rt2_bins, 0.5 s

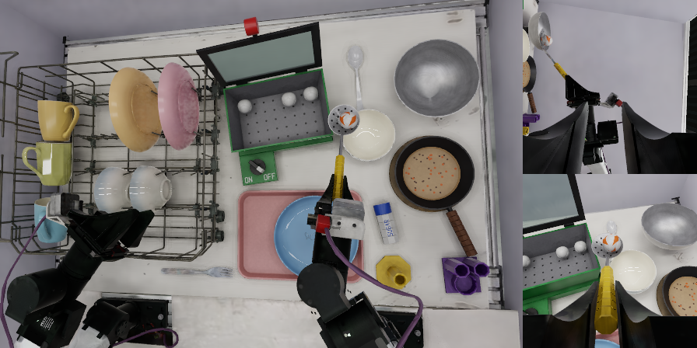R 323 -223 255, 98 -14 -17, -15 -99 -4, 16. L 269 112 339, 80 -60 2, 7 12 99, 33. Camera 288 -206 876, 8 19 -98, 0 -98 -19

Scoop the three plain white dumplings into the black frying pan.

0 124 111 102 132 159 124 255 128 128 128 128 128 128 161
